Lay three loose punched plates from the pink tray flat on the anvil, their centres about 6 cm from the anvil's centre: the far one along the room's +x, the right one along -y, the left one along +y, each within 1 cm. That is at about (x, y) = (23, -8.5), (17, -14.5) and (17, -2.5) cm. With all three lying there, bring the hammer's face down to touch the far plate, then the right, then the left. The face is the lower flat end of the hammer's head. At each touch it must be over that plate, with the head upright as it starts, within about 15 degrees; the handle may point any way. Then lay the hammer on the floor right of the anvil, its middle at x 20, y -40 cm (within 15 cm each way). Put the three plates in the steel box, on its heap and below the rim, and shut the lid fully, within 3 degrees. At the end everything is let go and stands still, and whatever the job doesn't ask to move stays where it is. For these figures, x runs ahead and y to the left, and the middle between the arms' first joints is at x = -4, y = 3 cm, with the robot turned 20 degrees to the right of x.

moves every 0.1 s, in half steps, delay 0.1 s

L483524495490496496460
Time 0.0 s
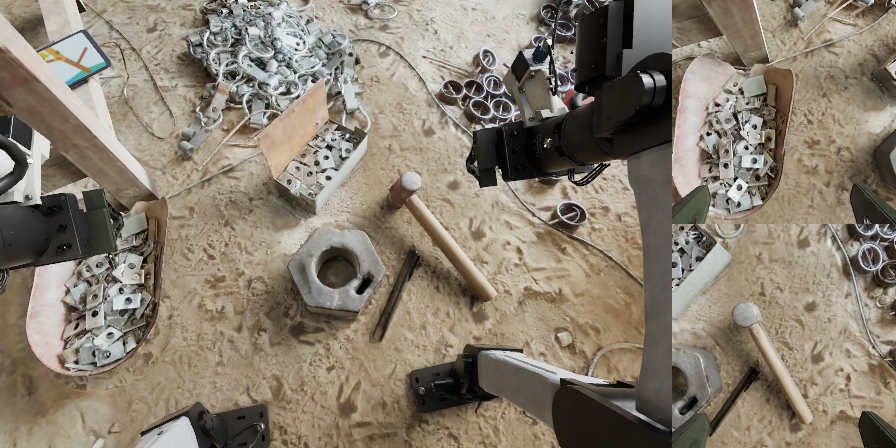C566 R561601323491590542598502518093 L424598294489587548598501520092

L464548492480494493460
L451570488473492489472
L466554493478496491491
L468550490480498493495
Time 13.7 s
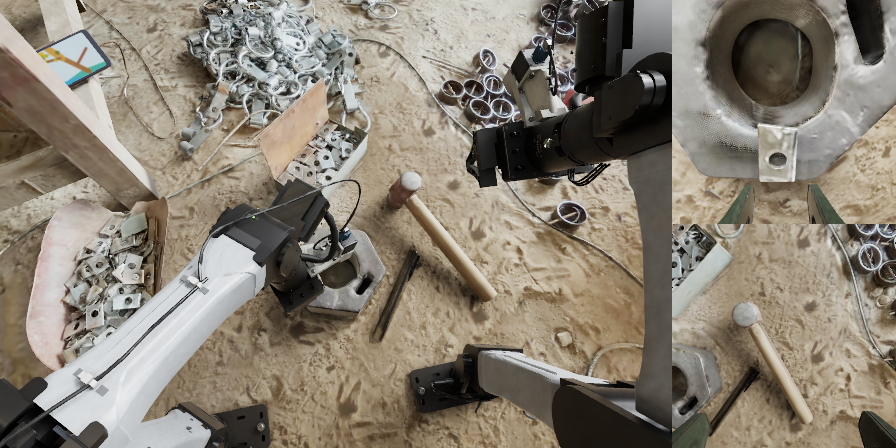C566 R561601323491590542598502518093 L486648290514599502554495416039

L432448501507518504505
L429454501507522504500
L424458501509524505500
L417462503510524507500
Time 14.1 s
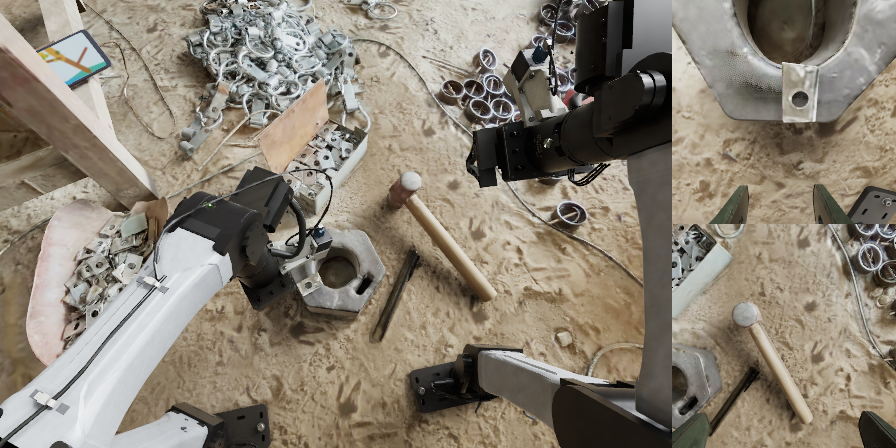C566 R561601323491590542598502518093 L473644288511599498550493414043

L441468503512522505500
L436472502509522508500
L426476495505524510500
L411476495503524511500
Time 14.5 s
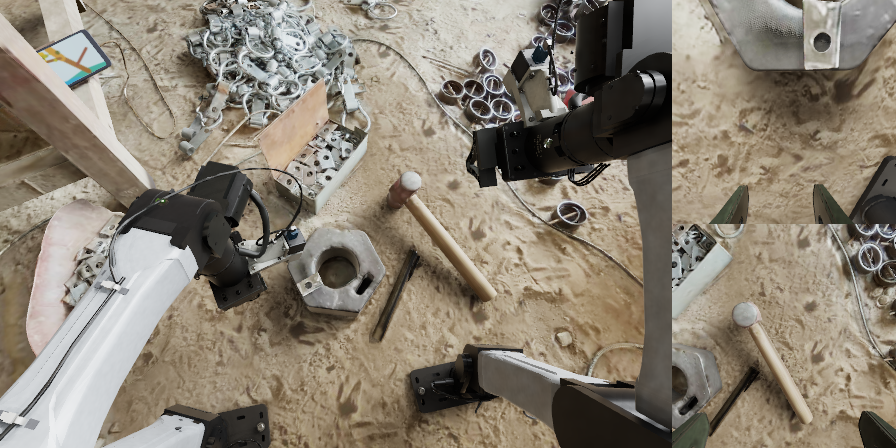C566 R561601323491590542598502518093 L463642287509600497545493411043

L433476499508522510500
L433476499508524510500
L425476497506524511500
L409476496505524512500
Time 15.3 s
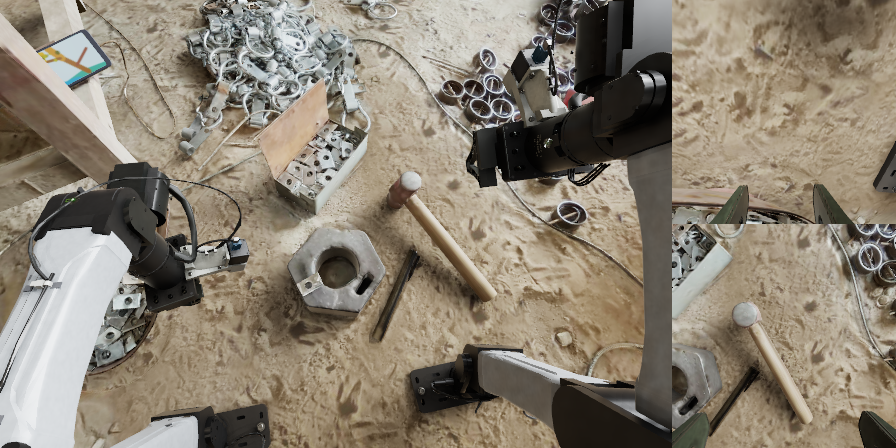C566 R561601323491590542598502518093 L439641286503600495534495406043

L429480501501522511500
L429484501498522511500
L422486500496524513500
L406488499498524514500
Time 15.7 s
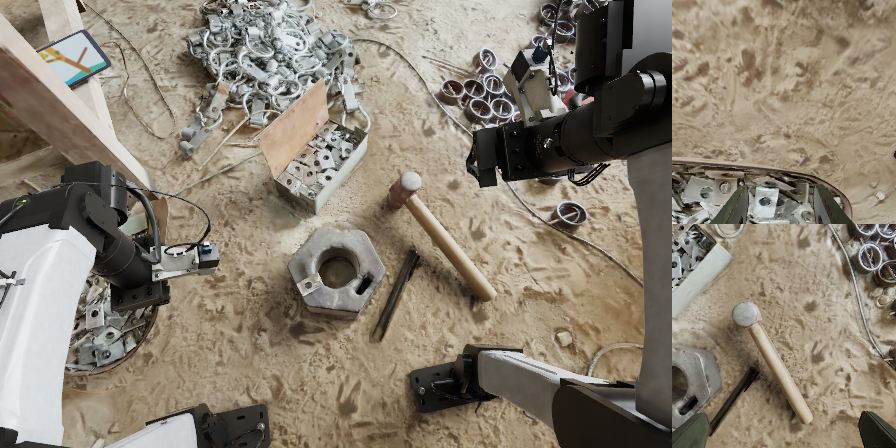C566 R561601323491590542598502518093 L428640286499600494529495404043

L429488498498522511500
L438498500498522511500
L445506504499520513500
L444512503498516511500
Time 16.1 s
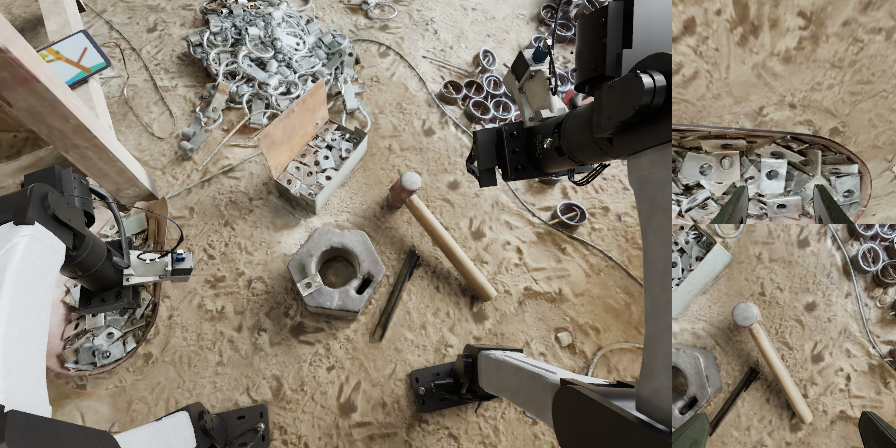C566 R561601323491590542598502518093 L418642285495600493522495403043

L452514494496514510500
L467512492495512506500
L480514490495510506500
L485518492496508504500
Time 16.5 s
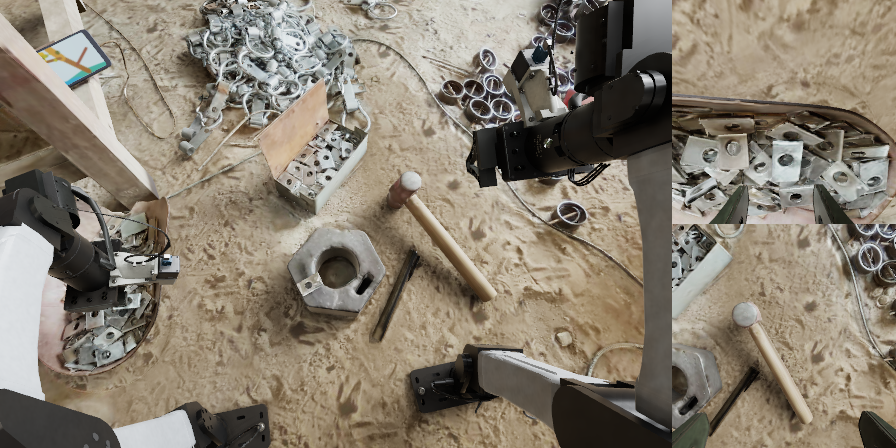C566 R561601323491590542598502518093 L412644286492599494518495402043

L488520489494506503500
L488516489494504503500
L488516489494504503500
L488516492
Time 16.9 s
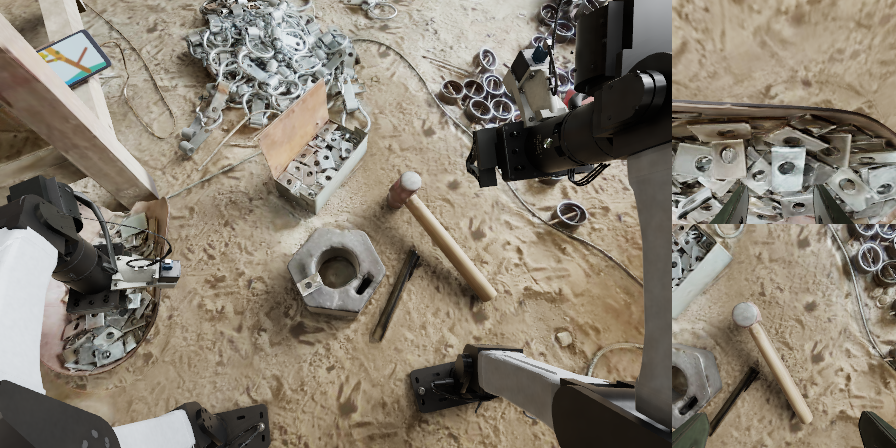C566 R561601323491590542598502518093 L411647285491599494517495402043

L488516492
L491510492
L491504492
L493500493
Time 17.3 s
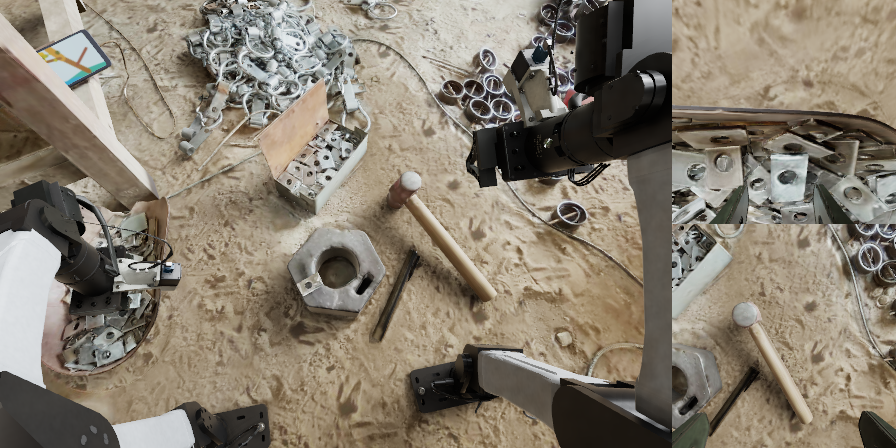C566 R561601323491590542598502518093 L411649285492599493517494402043

L493500493
L493500493
L493500493
L494500495
L497500497
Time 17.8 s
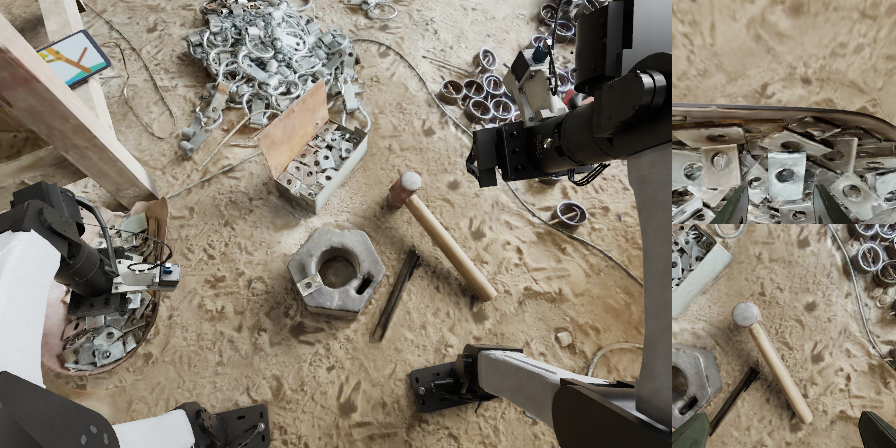C566 R561601323491590542598502518093 L410649285491599492516494401043

hold
hold
hold
hold
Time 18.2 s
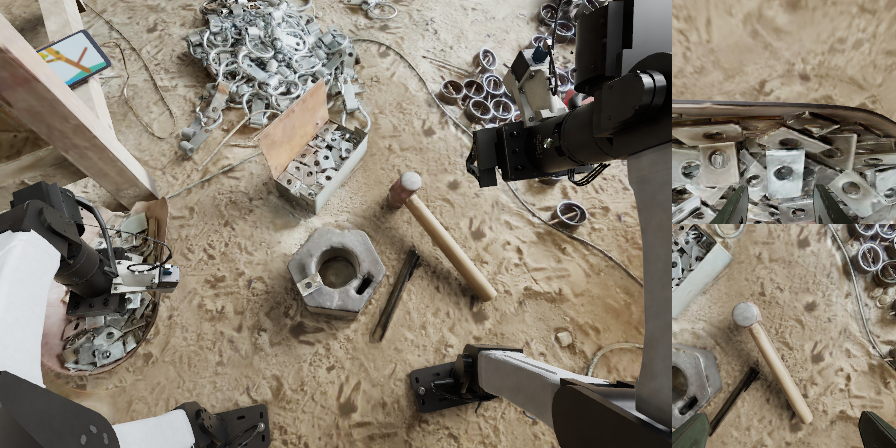C566 R561601323491590542598502518093 L410649284490599492516493401043

L503504497
L504510496501500501500
L503510497
L501508499
L499504501
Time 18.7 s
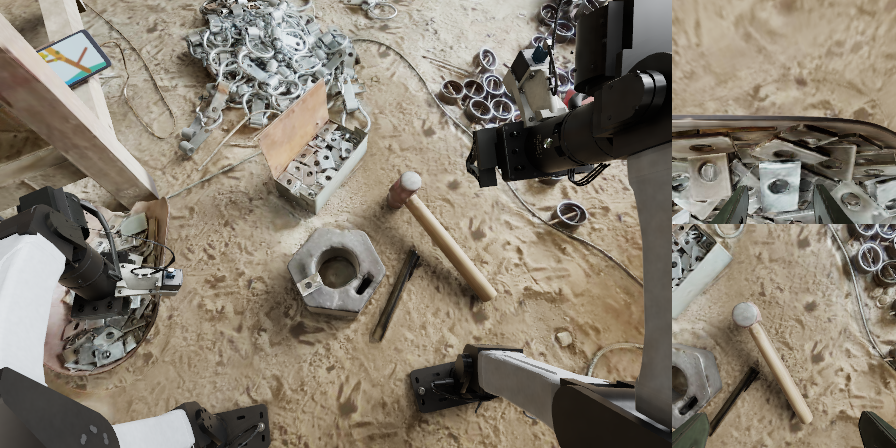C566 R561601323491590542598502518093 L410652284490599491516492402043

L499502501
L499500501
hold
hold
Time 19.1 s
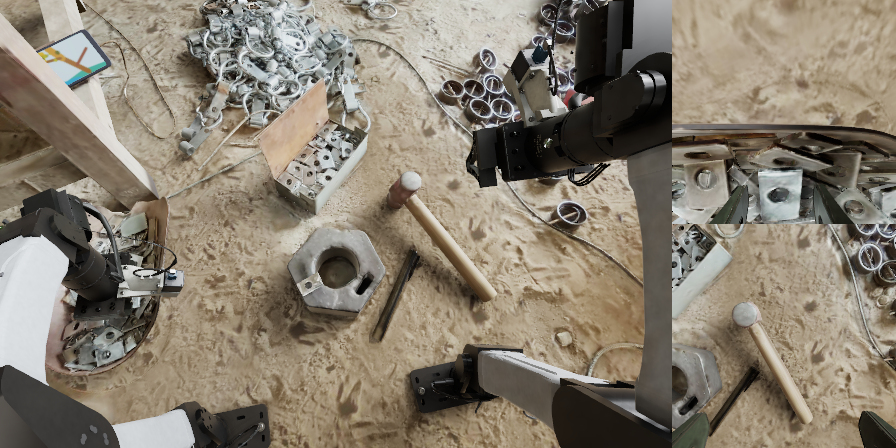C566 R561601323491590542598502518093 L410653284490599491515493401043

L499496501
L499496501
L500496500
L499494501
L499494501
L499494501
L499494501
L499496501
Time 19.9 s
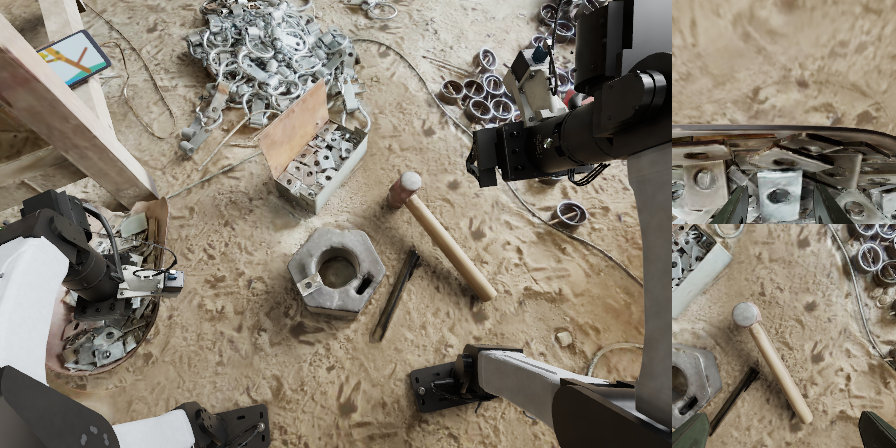C566 R561601323491590542598502518093 L410653283490599492516493401043

hold
hold
hold
L501500501500500500476
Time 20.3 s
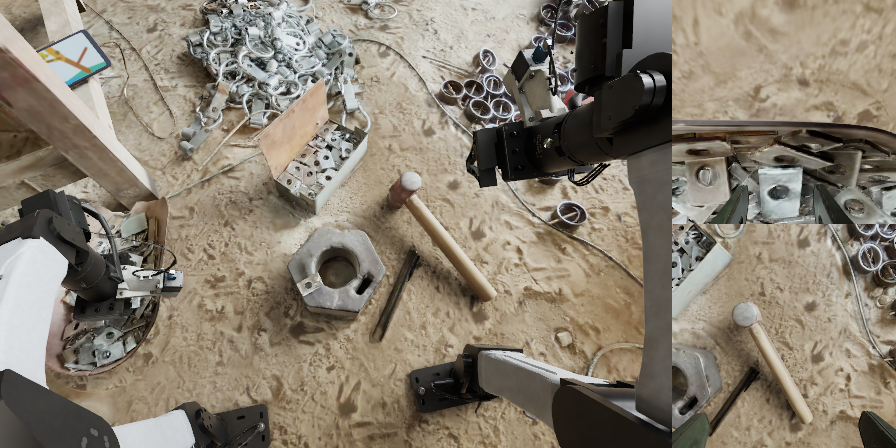C566 R561601323491590542598502518093 L410653284489599492516494401043

L501500501500500500476
L501500501500500500487
L500500500499500501495
L501492501500500500495
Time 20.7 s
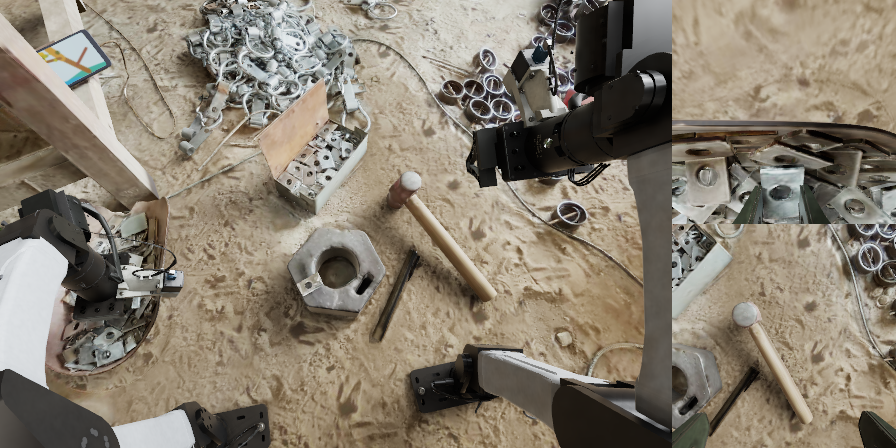C566 R561601323491590542598502518093 L410653283489599492516494401024

L503486503500500500495
L504468504500500500505
L505450507
L519428512504498501500
L535416518506494503500
L558436523507490501500
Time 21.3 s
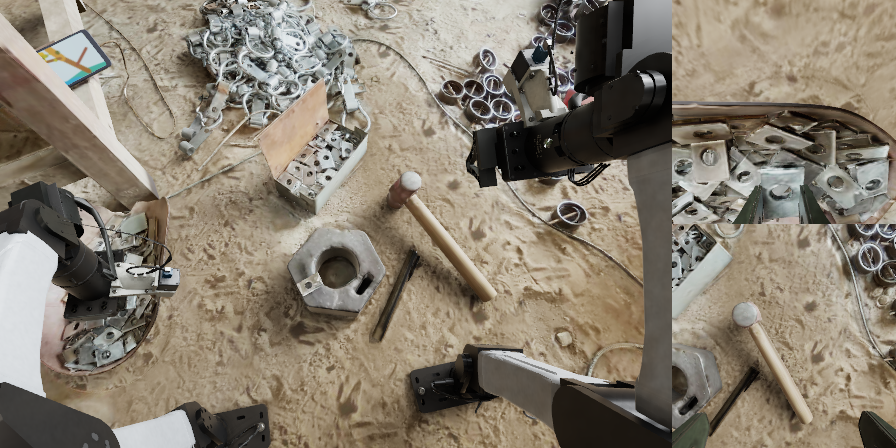C566 R561601323491590542598502518093 L413644283491599490515491401024

L572462527510486501500
L583482521507484498500
L564488515506484497500
L569492511504480496500
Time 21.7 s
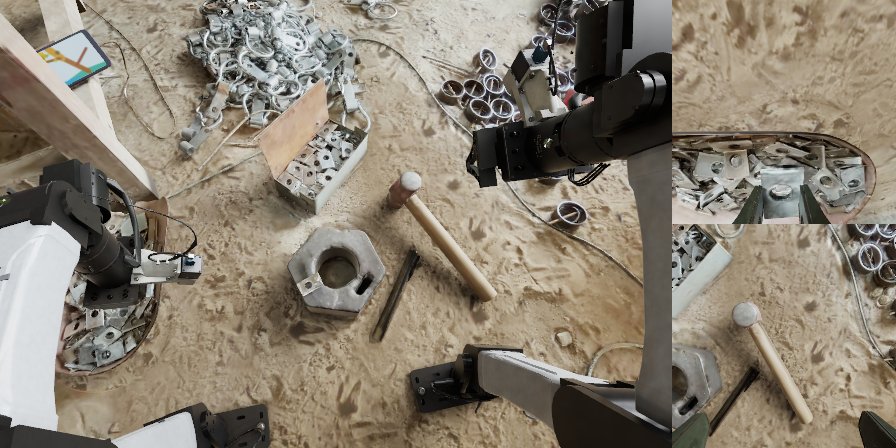C566 R561601323491590542598502518093 L424639286489599493516495401024

L578496512503480494500
L593496514504480493500
L573498509504482493500
L574496508504480493500
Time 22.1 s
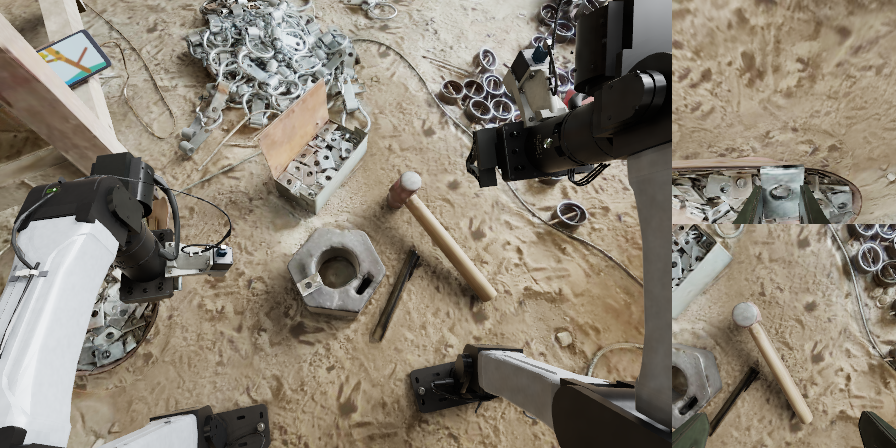C566 R561601323491590542598502518093 L436639289490599494521496402024

L581498506501480493500
L595498508502480491500
L576498509501480493500
L576496512501480493500
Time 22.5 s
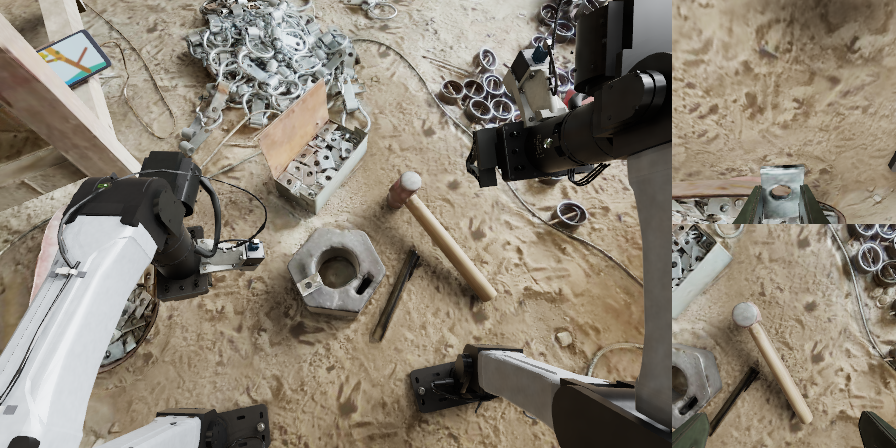C566 R561601323491590542598502518093 L448639289492600496525498403024

L581498514501480493500
L594500518501480493500
L576502515498480493500
L576502517498480493500
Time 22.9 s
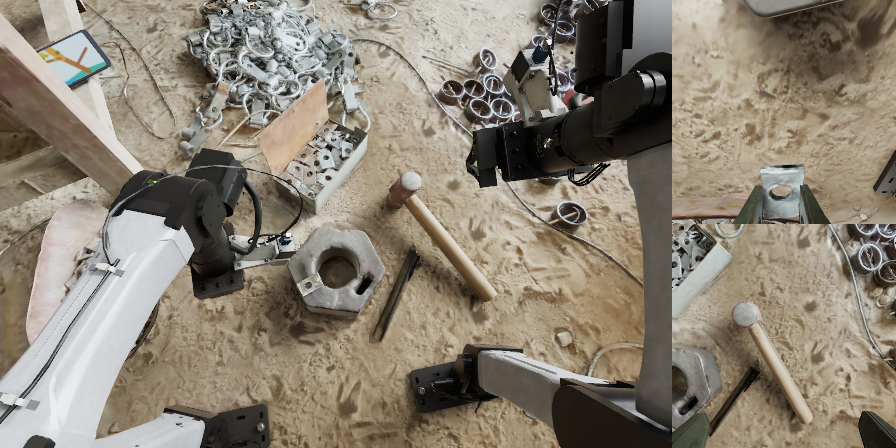C566 R561601323491590542598502518093 L460639291493600497529499404024

L580502521498480493500
L595504523498482493500
L576504517497482494500
L577506519500482494500
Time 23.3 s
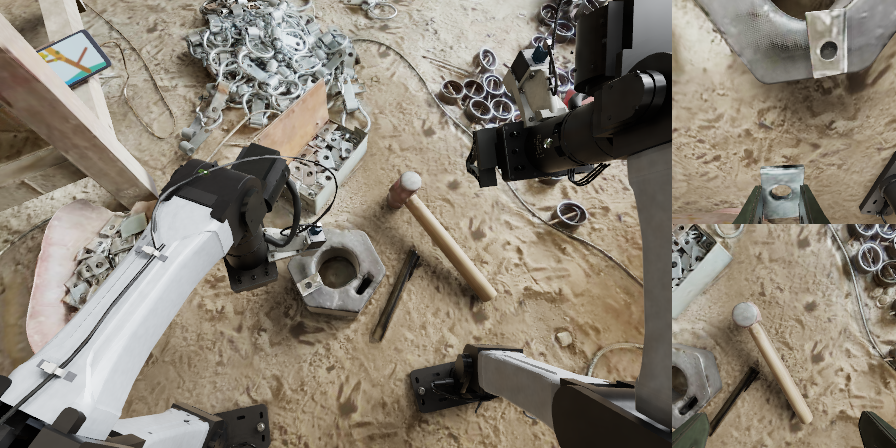C566 R561601323491590542598502518093 L472639293495600497534499406024

L582504526500482494500
L595506529500482494500
L576508523498484493500
L576510523498484493500
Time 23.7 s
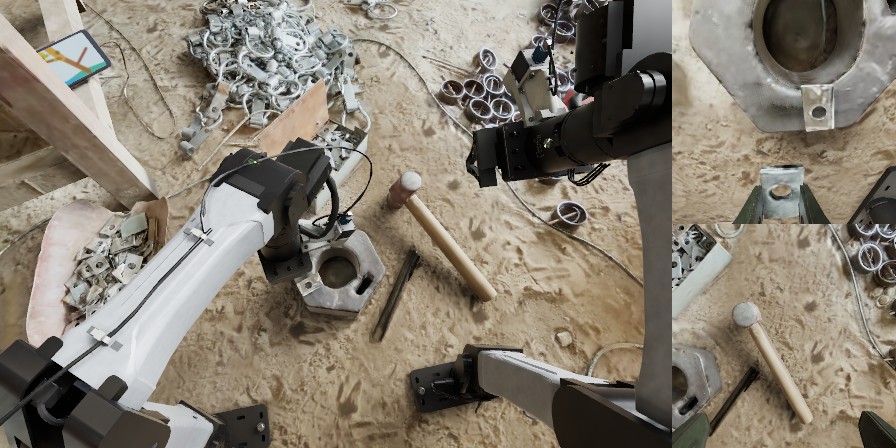C566 R561601323491590542598502518093 L483640297496600498539500408024

L584508527500484494500
L598510532500484494500
L578512522498486496500
L575512522498484496500
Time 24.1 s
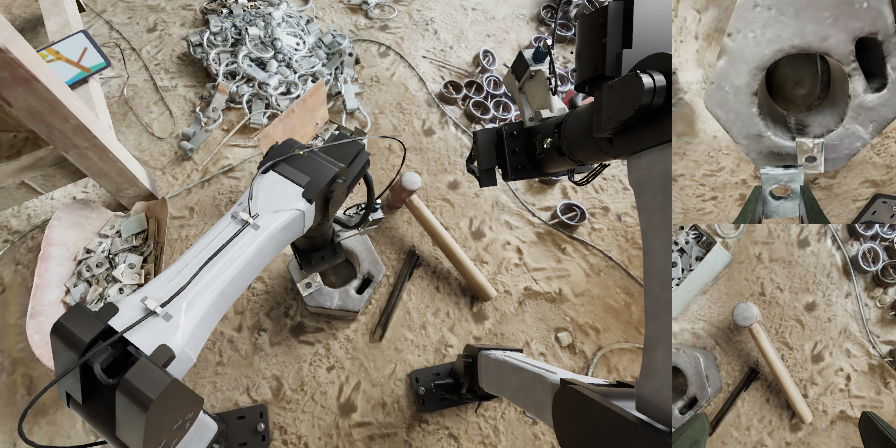C566 R561601323491590542598502518093 L495641301498600500543501410024

L581512524498484496500
L592514526497484494500
L572518516496486496500
L557530511494488497500
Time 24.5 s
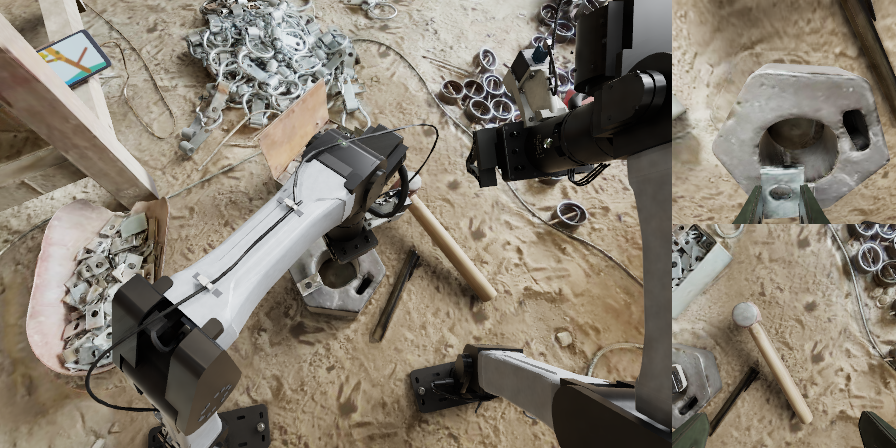C566 R561601323491590542598502518093 L507642306500600502548502412024

L549536509496490499500
L547540508494494500500
L546540506496496499500
L537530507
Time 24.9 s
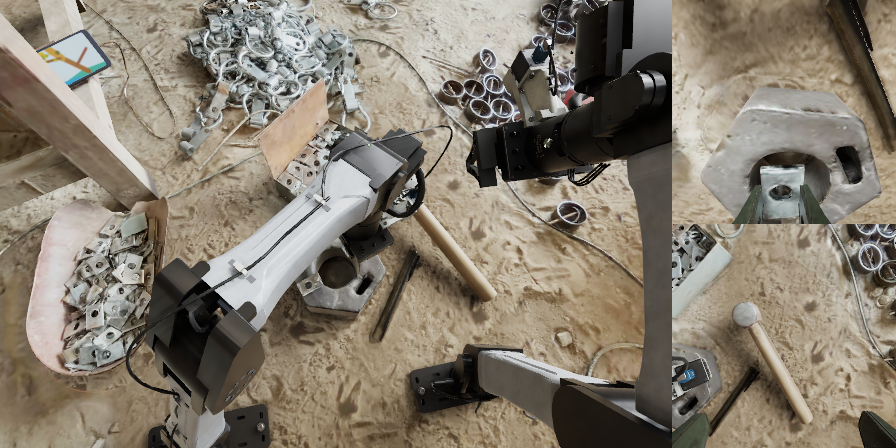C566 R561601323491590542598502518093 L511646307499600501550501414024

L527528503
L523528502
L520532499
L515536492494498500500
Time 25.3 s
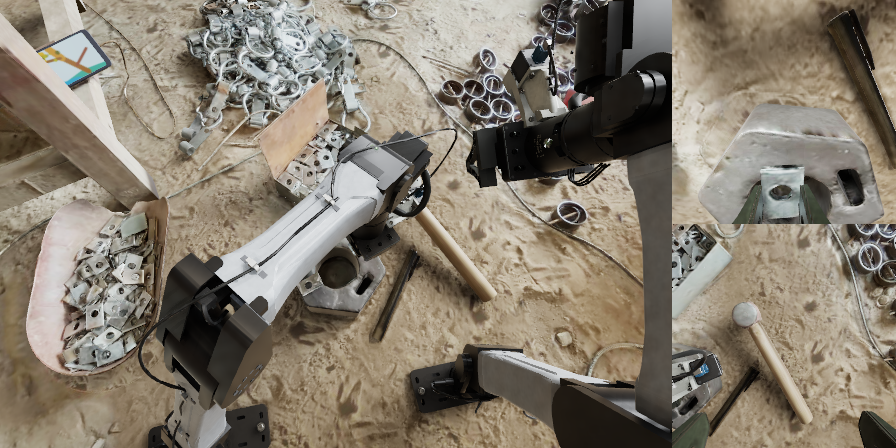C566 R561601323491590542598502518093 L514647309501600503551502414024

L512544489492498503500
L509546487492498503500
L511540488492498503500
L506534487492498503500
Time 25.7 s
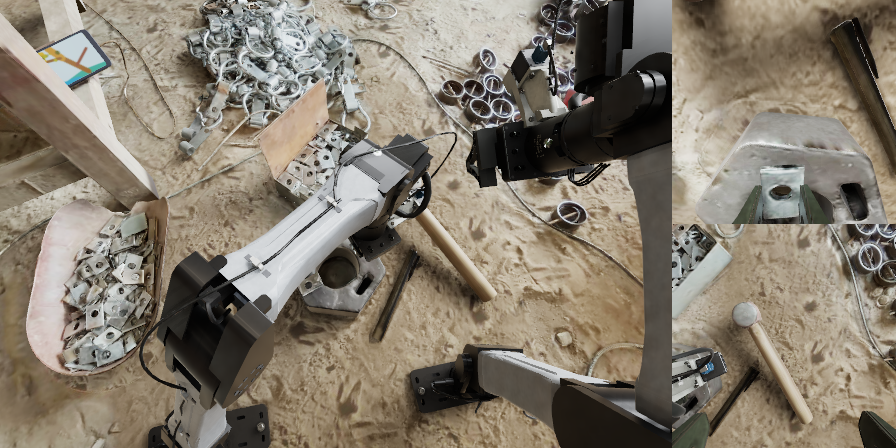C566 R561601323491590542598502518093 L514650309502600503551502414024

L508528488492498503500
L508528488492498503500
L508526488492500503500
L508526488492500503500
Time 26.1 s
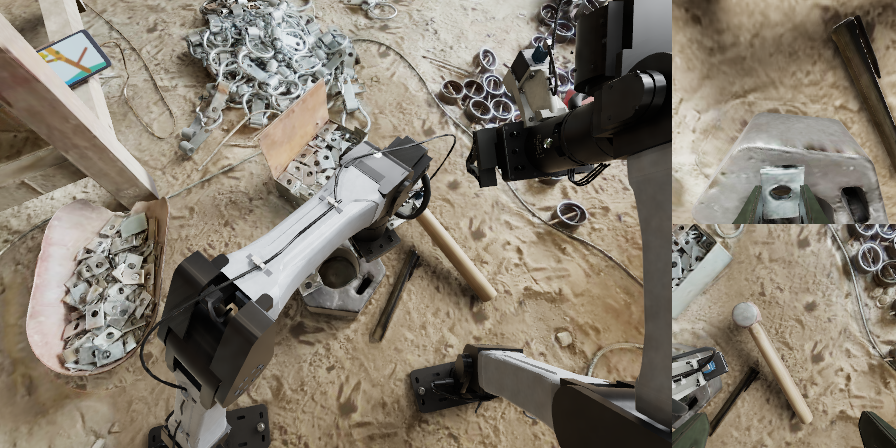C566 R561601323491590542598502518093 L514651309501600503552502414024

L507522490493500502500
L504512493
L501504496
hold
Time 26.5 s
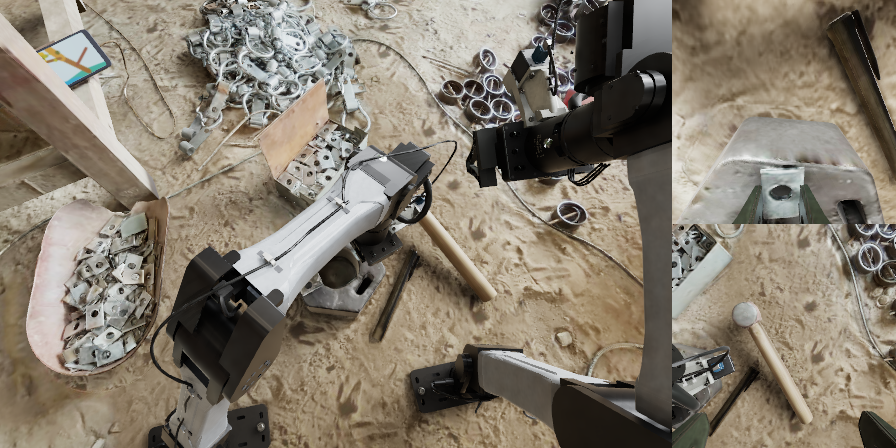C566 R561601323491590542598502518093 L515653308500600500552500414024

hold
hold
L500502500500500500514
L500502500500500500511
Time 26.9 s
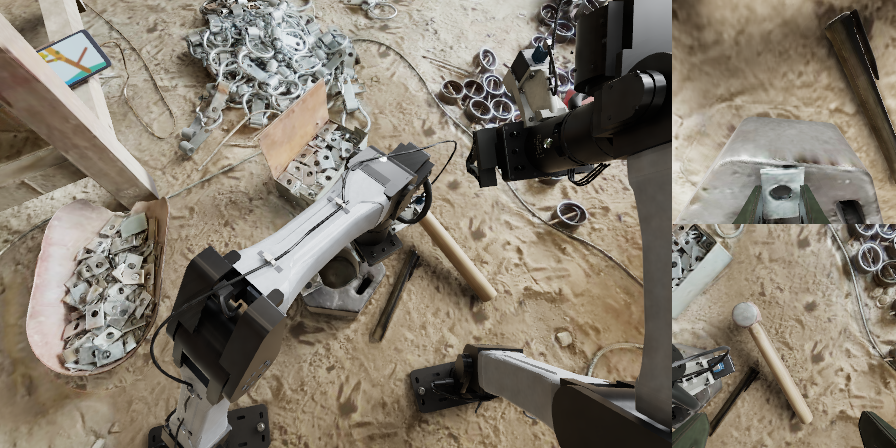C566 R561601323491590542598502518093 L515654308500600500552500414028

L501488501500500500506
L501472501
L494448500500498500500
L492426503504496498500
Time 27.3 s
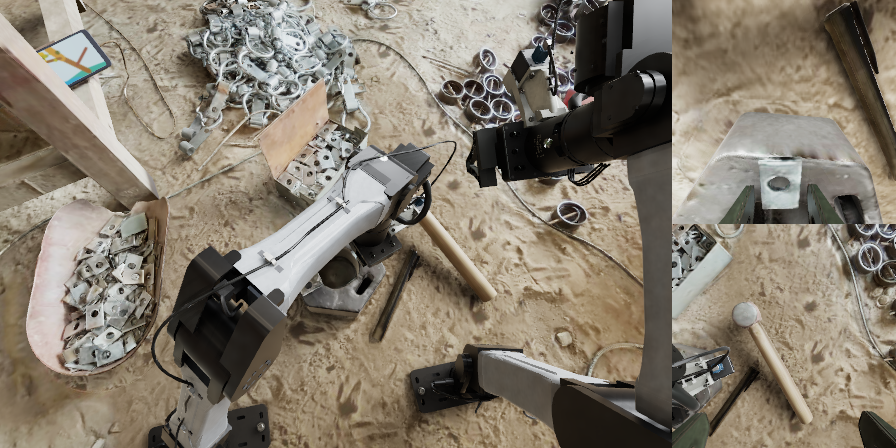C566 R561601323491590542598502518093 L514652306498600497552499414035

L469432499507486495500
L444442493508476497500
L430446485508474497500
L419448486510470498509
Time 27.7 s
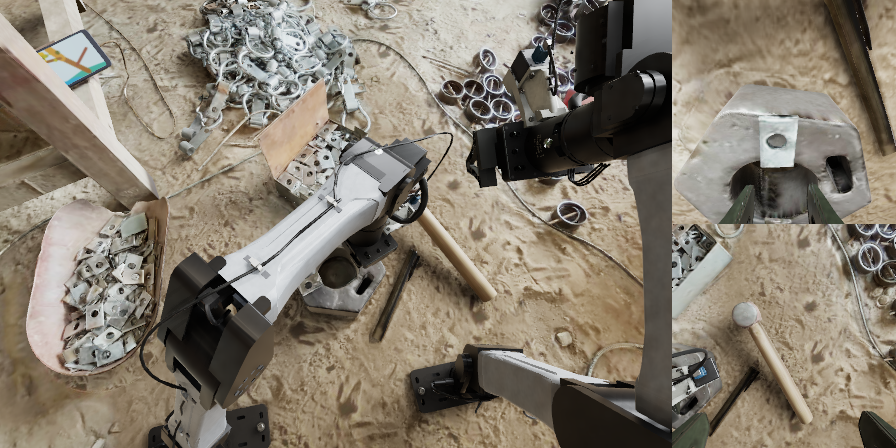C566 R561601323491590542598502518093 L508647303497600495558498418035

L414456482511468499509
L411464482511466499505
L436468493511476499500
L436468493513476501500
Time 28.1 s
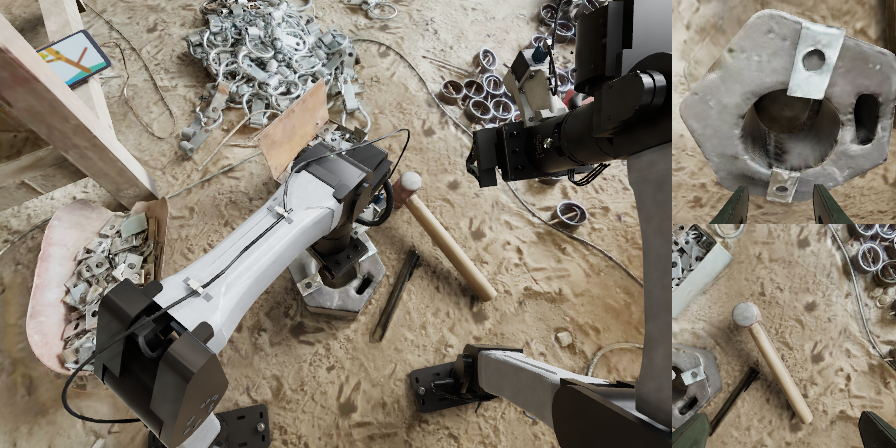C566 R561601323491590542598502518093 L496644298497600495569499428043

L427472488511474502500
L408470482511468502500
L432468495513476501500
R488522508506490503477 L433470496514476502500
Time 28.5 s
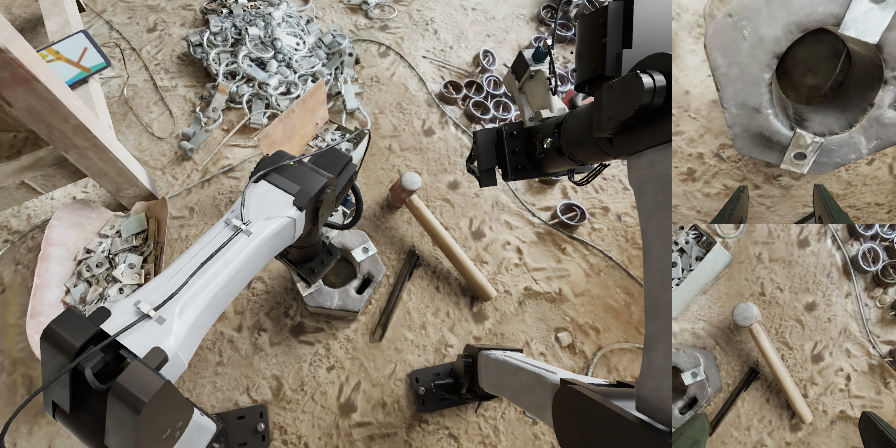C566 R561601323491590542598502518093 L485643295497600495578500438043

R478544515512482505477 L426476490512476505500
R465562515515474508489 L407478483512470505500
R469542502510476507500 L432474492513478504500
R465538500510474507500 L430476494512478505500
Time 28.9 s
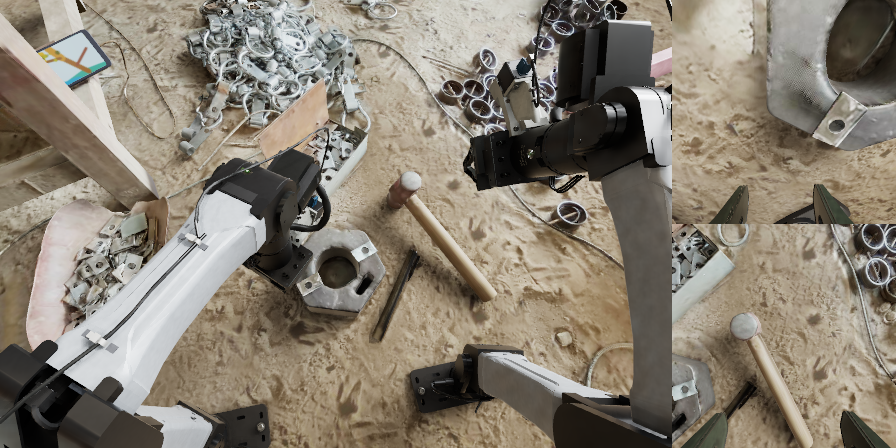C566 R559609327486587547597502524070 L475642292496600496586502448043

R462542509515470508500 L423480490509476505500
R455558511516466509500 L406482485509470505500
R463542502509474508500 L430478488510480507500
R462542501510472509500 L430478488510480507500
